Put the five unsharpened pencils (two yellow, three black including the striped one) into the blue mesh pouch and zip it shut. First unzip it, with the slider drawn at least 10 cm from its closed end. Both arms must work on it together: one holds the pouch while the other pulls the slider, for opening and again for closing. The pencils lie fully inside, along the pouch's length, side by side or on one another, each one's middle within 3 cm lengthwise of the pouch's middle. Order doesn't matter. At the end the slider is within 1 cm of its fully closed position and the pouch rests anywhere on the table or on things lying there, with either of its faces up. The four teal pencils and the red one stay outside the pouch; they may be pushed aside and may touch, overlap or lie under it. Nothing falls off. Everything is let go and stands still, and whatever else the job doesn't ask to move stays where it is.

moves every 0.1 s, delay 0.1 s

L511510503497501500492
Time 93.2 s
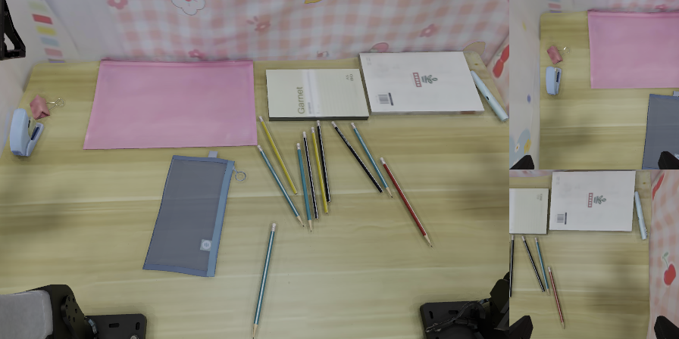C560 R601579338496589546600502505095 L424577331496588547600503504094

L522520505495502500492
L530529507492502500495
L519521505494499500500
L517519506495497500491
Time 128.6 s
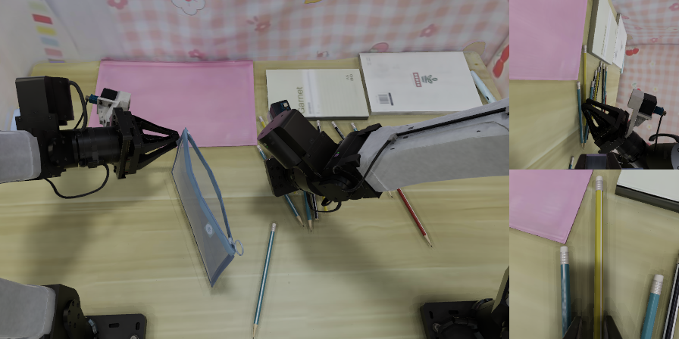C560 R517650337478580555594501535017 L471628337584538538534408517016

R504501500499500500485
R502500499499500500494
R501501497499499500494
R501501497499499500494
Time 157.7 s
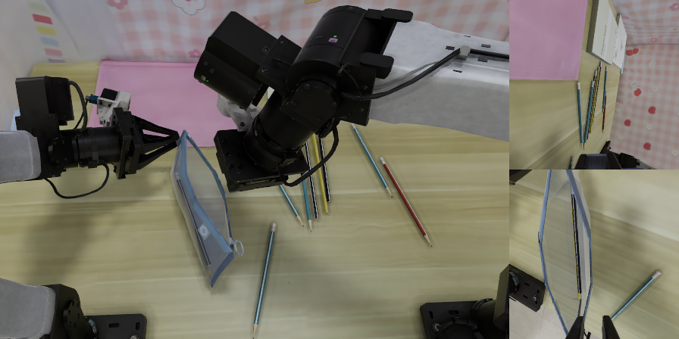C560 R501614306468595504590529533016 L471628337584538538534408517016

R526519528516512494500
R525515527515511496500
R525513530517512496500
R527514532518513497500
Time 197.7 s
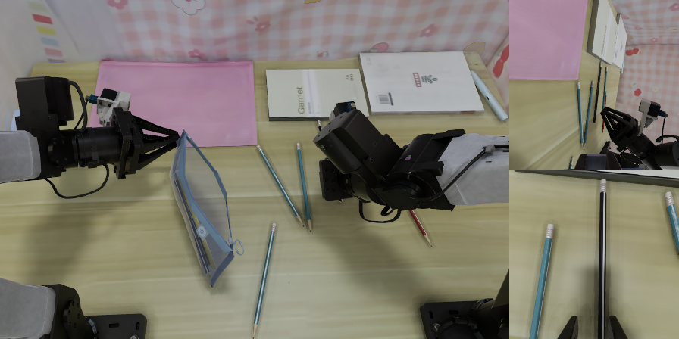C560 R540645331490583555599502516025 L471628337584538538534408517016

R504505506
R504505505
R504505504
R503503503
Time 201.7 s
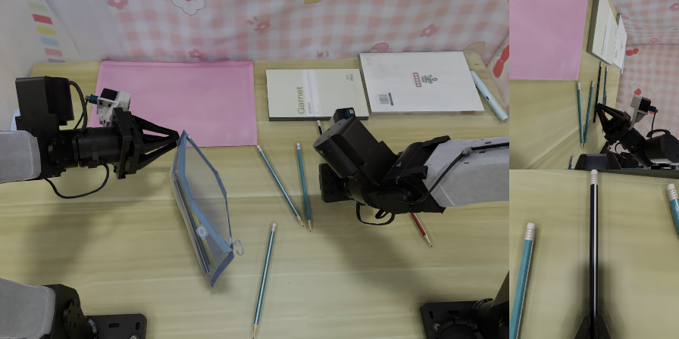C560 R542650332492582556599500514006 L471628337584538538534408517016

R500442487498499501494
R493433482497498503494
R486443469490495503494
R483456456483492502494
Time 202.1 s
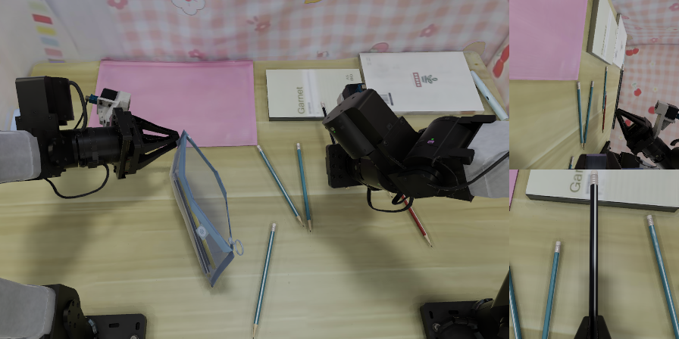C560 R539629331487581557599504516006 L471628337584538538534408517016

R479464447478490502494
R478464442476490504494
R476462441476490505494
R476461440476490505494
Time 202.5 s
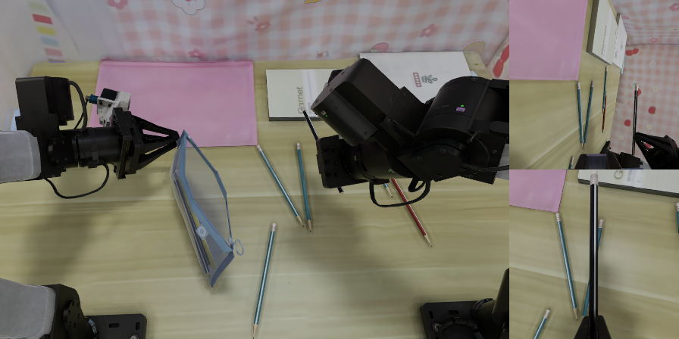C560 R530617318478589541596512526006 L471628337584538538534408517016

R476461440476490505494
R477463440475490504494
R477465440475490504494
R477465440475490503494
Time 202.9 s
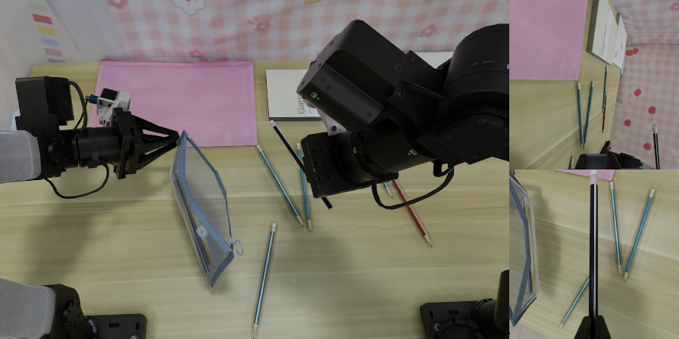C560 R520603303467592521591525533006 L471628337584538538534408517016

R477468444475490503494
R477472448476490503494
R482487462481493501494
R487498473486495500494
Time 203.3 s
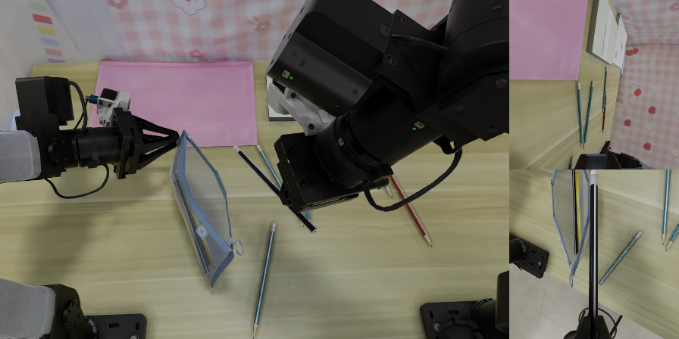C560 R511593291461592502586535537006 L471628337584538538534408517016

R490503482490497499494
R491502487493498499494
R490500488494498500494
R490498489495499501494
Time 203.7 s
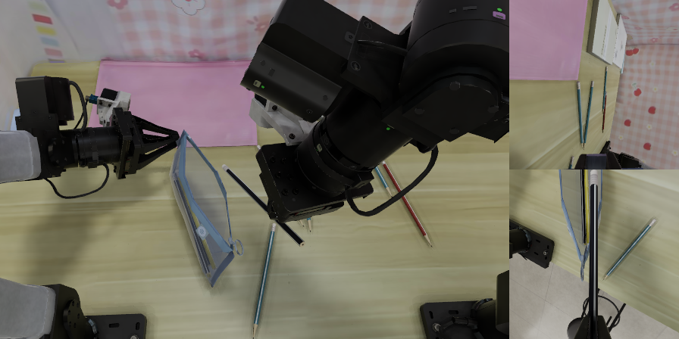C560 R508596289464593496587535536006 L471628337584538538534408517016

R489498490496499501494
R488497491496499502494
R489496491496498502494
R492495492497499502494
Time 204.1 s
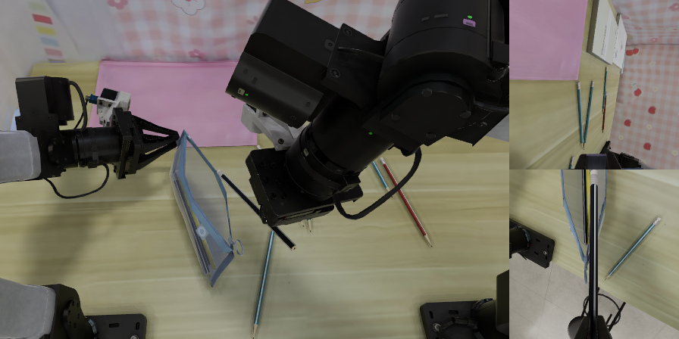C560 R506597289465593495587534535006 L471628337584538538534408517016

R494494492497499503494
R495494492497499503494
R495494492497499502494
R496494492497499502494
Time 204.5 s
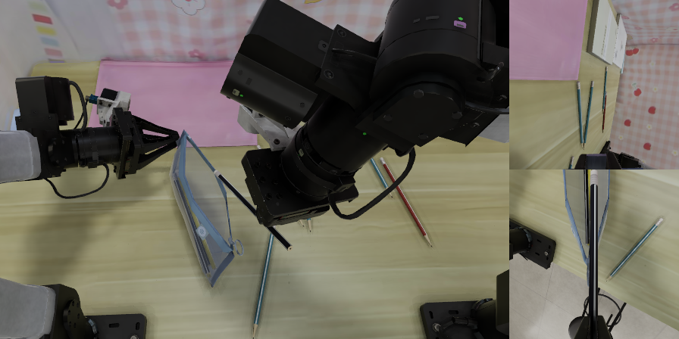C560 R506597289464593495587535535006 L471628337584538538534408517016

R496494492497498502494
R496494492497498502494
R496494492497499502494
R496494492497499502494
R496494492497499502494
R496494492497498502494
R496494492497498502494
R497495493497499502494
R498496494
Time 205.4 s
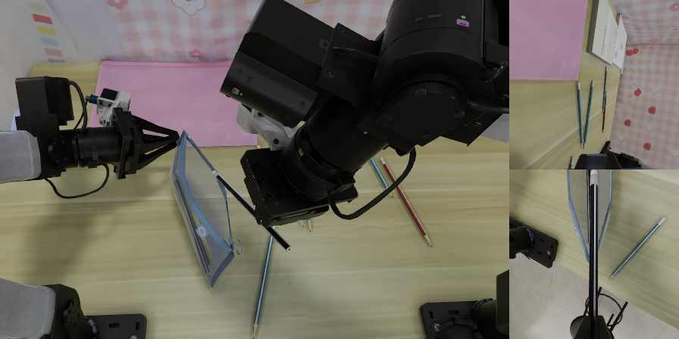C560 R505597288464593495586536535006 L471628337584538538534408517016

R498497494
R498497494
R498497494
R498497494
R498497494
R498497495
R499497497
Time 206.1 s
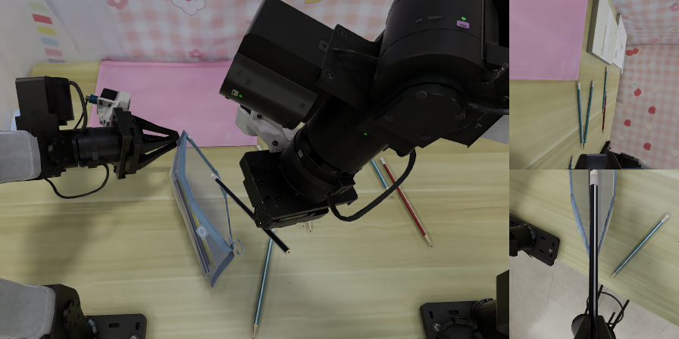C560 R505597287463593493586537535006 L471628337584538538534408517016

R499497499
R499497500
R499497500
R499498500
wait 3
R493510507499499499494
R486521513498498499494
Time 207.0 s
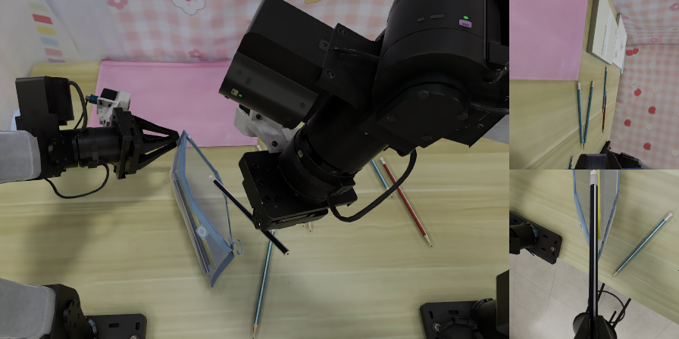C560 R504596286463592492586538535006 L471628337584538538534408517016

R479531519496498498494
R477535523496497498494
R477533524497497499494
R477528523498497501494
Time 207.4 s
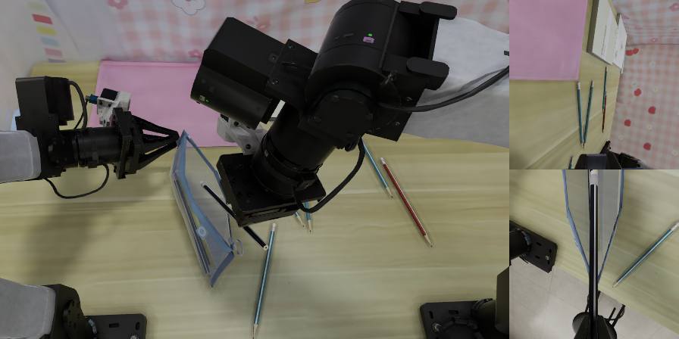C560 R499606291467593488587536534006 L471628337584538538534408517016

R477523522500498503494
R480520521501498503494
R485515517502499503494
R487513515502499502494
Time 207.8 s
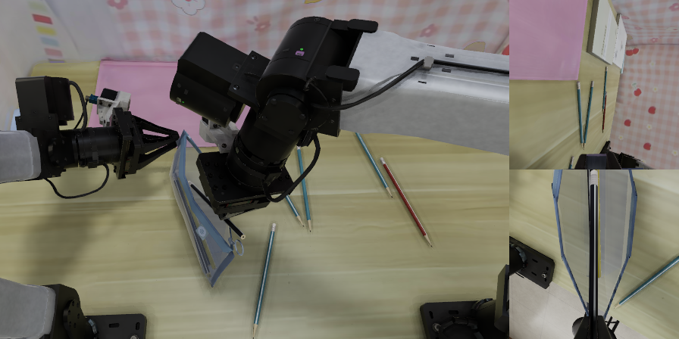C560 R492615297466593486587536535006 L471628337584538538534408517016

R489512513502499502494
R491512513
R493513513502500501494
R495509511
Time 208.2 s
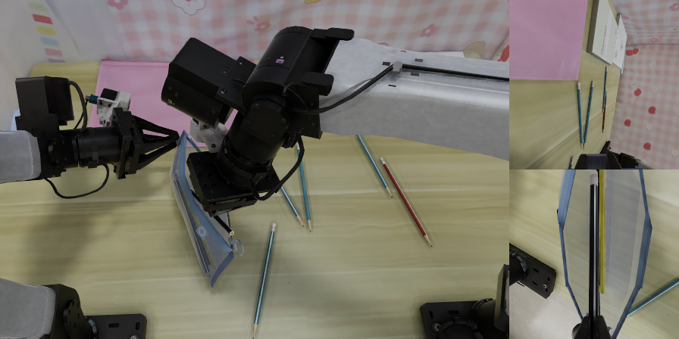C560 R489618299465593487586537535006 L471628337584538538534408517016

R496509509503501501494
R497511508504501501494
R498513508504502501494
R500516506504502500494
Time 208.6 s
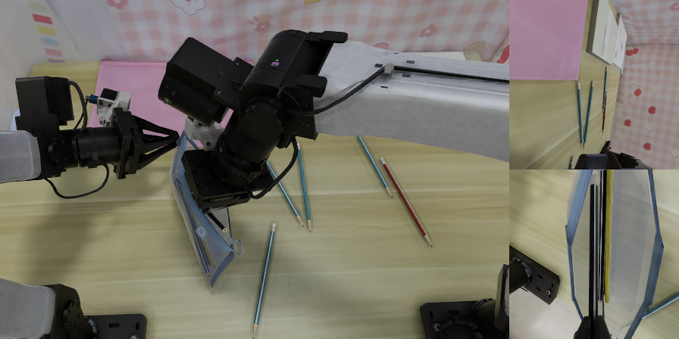C560 R487618300462592488585539536006 L471628337584538538534408517016

R500514506505503500494
R501510506504502499494
R502506505503502499494
R503505503503501499514
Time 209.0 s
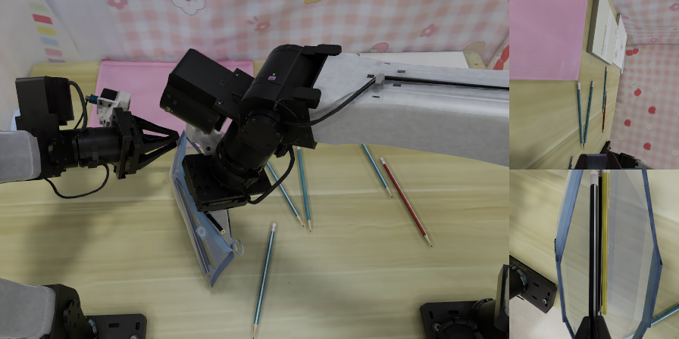C560 R486621301461592491585539535006 L471628337584538538534408517016

R503505503502501499510
R504505502502501498507
R503504501
R504504501
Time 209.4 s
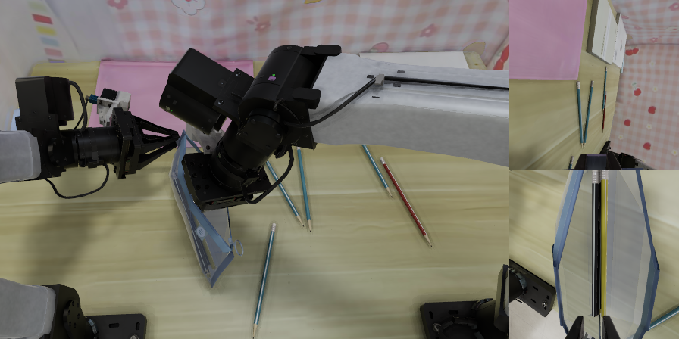C560 R486621302461592493585539535016 L471628337585538537534408517016

R504504500
R503504500
R503504500
R504504500
R503504500
R504504500
R503504500
R503504500
R503504500
R503504500
R503504500
R503504500
R503504500
R503503500
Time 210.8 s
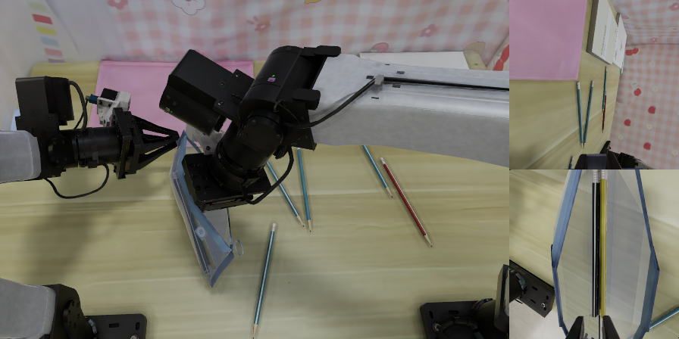C560 R486622302462592493585538535016 L471628337585538537534408517016

R502502501
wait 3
R507485503
R512471506
R517460503
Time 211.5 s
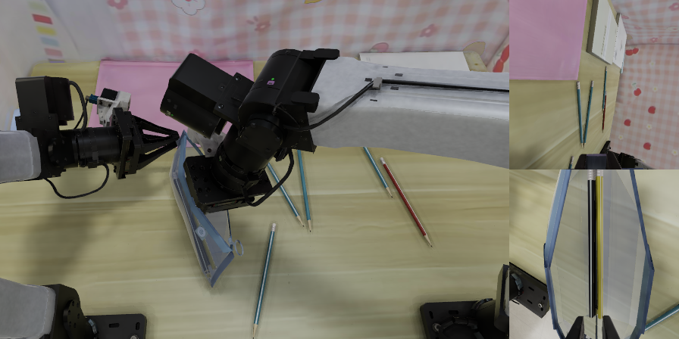C560 R488622301464593492586536535016 L471628337585538537534408517016

R519450500502500503500
R524454488507502505506
R526462476511504506506
R521477480510504504500
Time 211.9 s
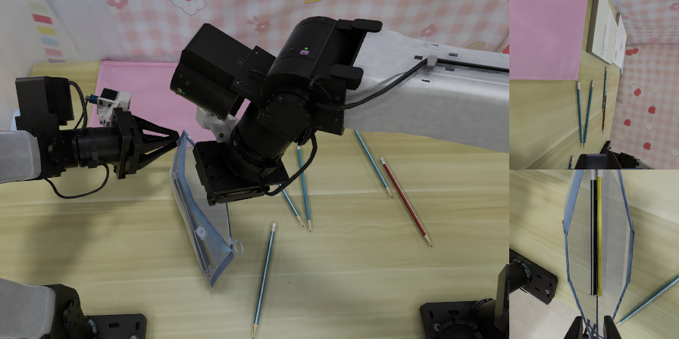C560 R494610299461592498586537536021 L471628337585538537534408517016

R515485476510505505506
R511490481511507506506
R514492483511508505500
R508489483511507507500
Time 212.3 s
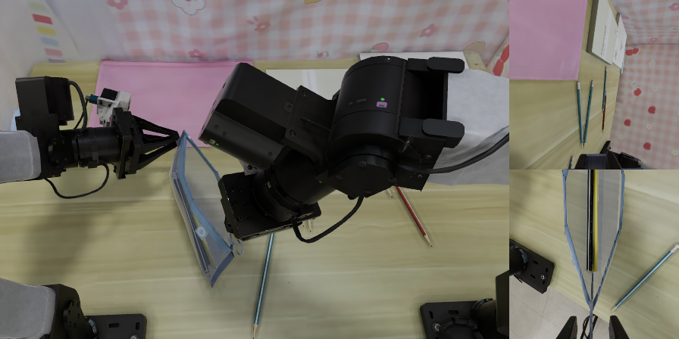C560 R499609289460591505586536538026 L471628337585538537534408517016

R503490489510508508500
R501495496508507506500
R498500501505506504500
R495501505504505504500
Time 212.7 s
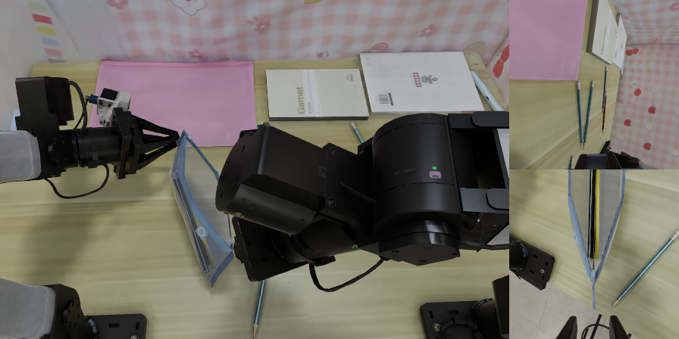C560 R501609283457589514586536537026 L471628337584538537534408517016

R495502504503504504500
R494502503502502503500
R494502503502502503500
R494503503502501503500
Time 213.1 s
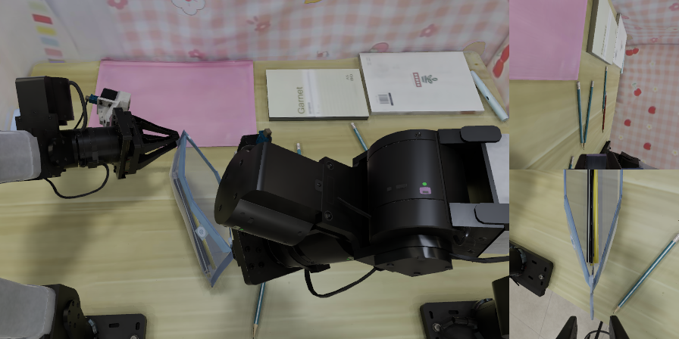C560 R500611284455588517586537536026 L471628337584538538534408517016

R494506503
R495506502
R495503503
R496503502
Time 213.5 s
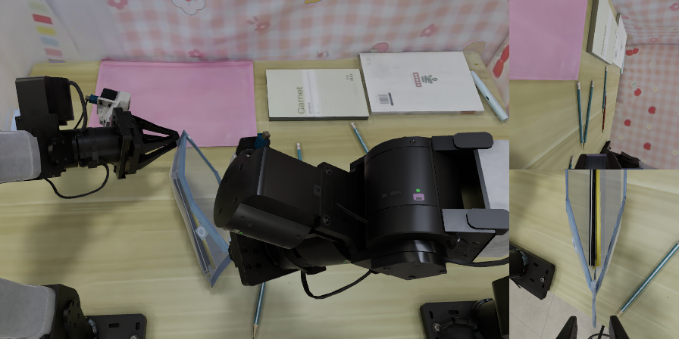C560 R499612284454587517585538536026 L471628337584538538534408517016

R497502502
R498502502
R498502502
R498502503
R498502503
R498502502
R498502503
R498502503
R498502503
R498502503
R498502503
R499502502
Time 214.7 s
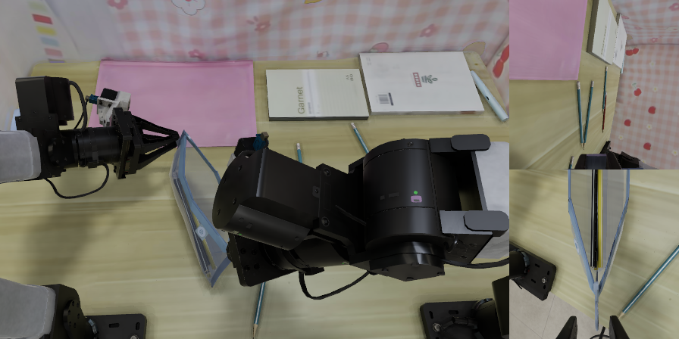C560 R499613284454587517585538536026 L471628337584538538534408517016

hold
hold
hold
hold
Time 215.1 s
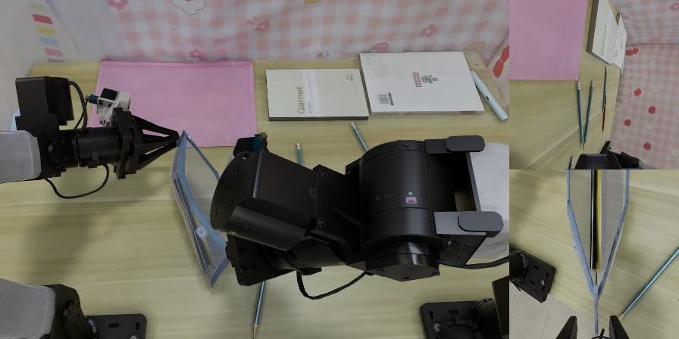C560 R499613284454587518585538536026 L471628337584538538534408517016

R500500501500501500473
R500500500500501500473
R500500500500500500490
hold
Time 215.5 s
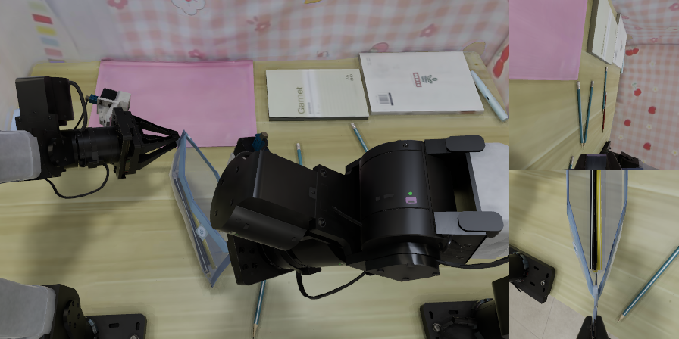C560 R499613284454587518586538535004 L471628337584538538534408517016

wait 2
R495500512
R489501524
R484500533
R480497539 L501499498
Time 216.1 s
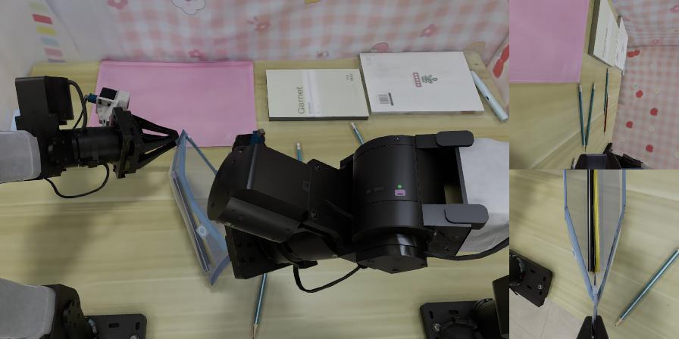C560 R497614289456588519587536535004 L471628338583540539536408516016

R479495538 L502498497499502498490
R479495538500498502497 L502498496498502498490
R479496538500497502497 L502498496498502497490
R479496538500497502497 L503498497498502497490
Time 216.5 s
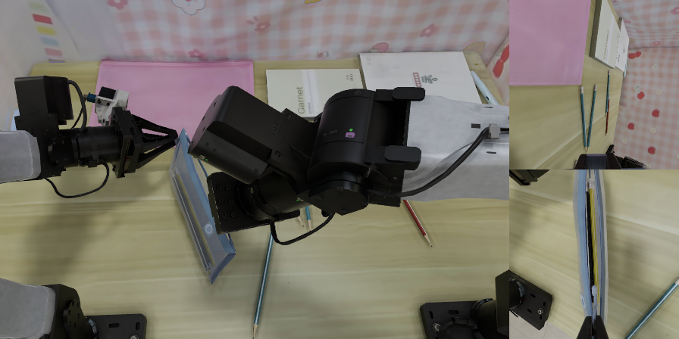C560 R493615300456588519587536534003 L470629338583540539536408516016

R480496537500497502497 L503497497499502497490
R480497536500497501497 L503497497499502497490
R480497536499497501497 L503497497499502497490
R481498536499497502497 L504497497499502497490
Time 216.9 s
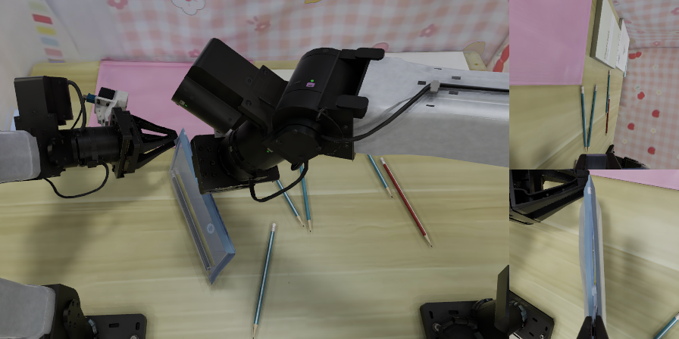C560 R486614313456588520587536533003 L470629338583540540536408516016

R486498524499496502497 L504497497499502497490
R488499520499496502497 L504497497499502497490
R489499518499497501497 L504497497499502498490
R489499518498497501497 L504497497499502498490
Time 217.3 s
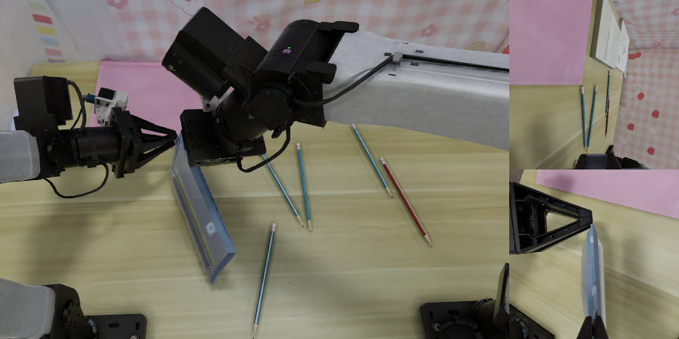C560 R483614321456587520587536534003 L470629338583540540536408517016

R489500517498497501497 L503497497499502498490
R490500514499497501497 L502497497500502498490
R492500512499498501497 L502497498500502498490
R493500508499498502497 L503497498500502498490
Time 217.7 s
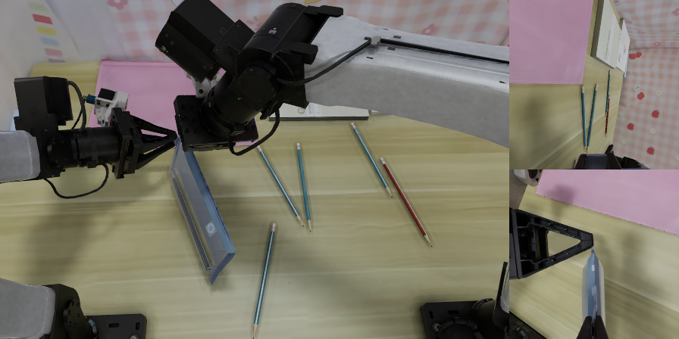C560 R481614325456588519587536534003 L470629338583540539536408517016

R493500508498498502497 L503497498500502498490
R493500509498498502497 L503497498500502498490
R492500511 L503497498500502498490
R493500511 L503497498500502498490
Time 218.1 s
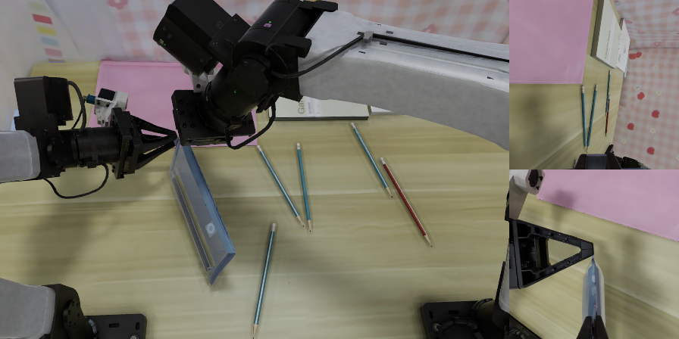C560 R480614328455587519587537534003 L470629338583540539536408517016

R493500508 L503497498500502498490
R495500506 L503497498500502498490
R495500506 L502496498501502498490
R495500505 L503496499501502498490
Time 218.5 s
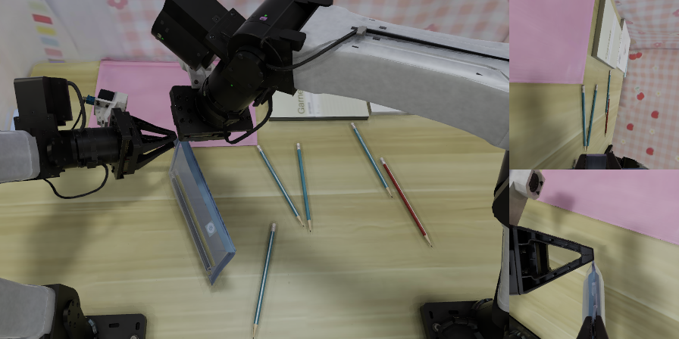C560 R479615329456588518587536535003 L470629338583540539536408518016

R495500506 L502496499501502498490
R495500506 L502496499501502498490
R495500506 L502496499501502498490
R495500506 L502496499501502498490
R495500506 L502496499501502498490
R495500506 L503496499502502498490
R496500505 L504496499502503498490
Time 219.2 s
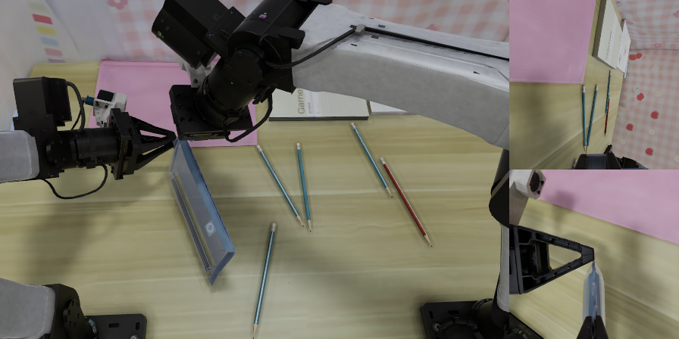C560 R479615329455588517586537535003 L470629338583540539536409519016

R496500505 L504496499502503498490
R496499505 L504496499502503498490
R496499505 L504495499502503498490
R496499505 L504495499502503498490
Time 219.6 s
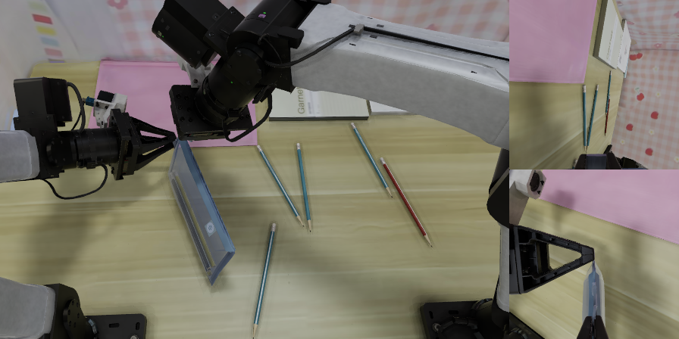C560 R479615329455588516586537535003 L470629338583540539535409520016

R496499505 L504495499502502499490
R496498505 L504495499502502499490
R496498505 L503495499502502499490
R496499505 L503495499502502499490
R496499504 L504495499502502499490
R496499505 L504495499502502499490
R496498505 L503495499502502499490
R496499505 L503495499502502499490
R496498505 L504495499502502499490
R496499505 L504495499502502499490
R496499505 L503495499502502499490
R496498505502500502519 L504495499502503499490
R496499505502500502519 L504495499502502499490
R497499504502500501514 L503495500503502499490
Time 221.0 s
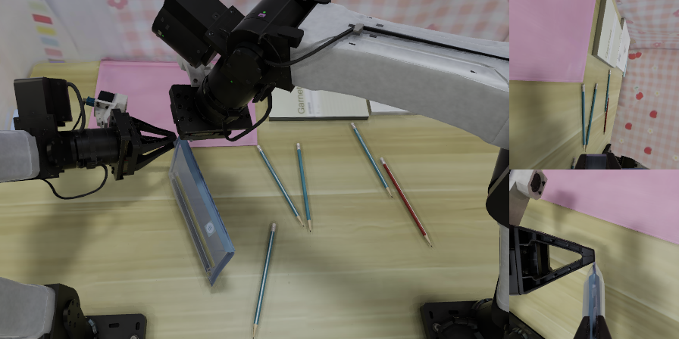C560 R478615329455588516586538535014 L470629337584539538534408519016

R500498501 L498500503502499502490
R502496499 L496502505502498504490
R502496499 L495503506502497504490
R510483498 L495504506502497505490
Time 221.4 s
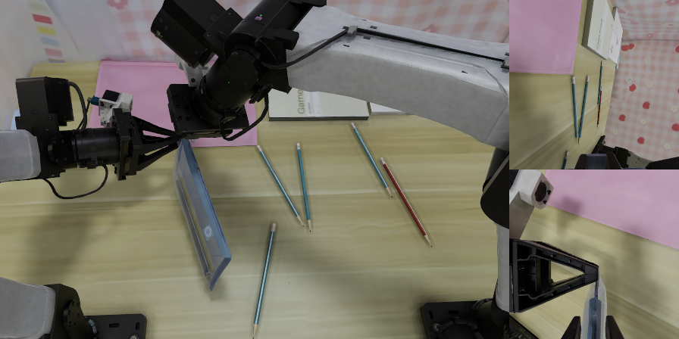C560 R478616330454587517585538536021 L472627336587535535531406517016

R519471497 L495504506502497505490
R533468496503497498500 L495505506502496505490
R545466495506494496500 L494505506502496505490
R542467492506493497500 L494505506502496505490
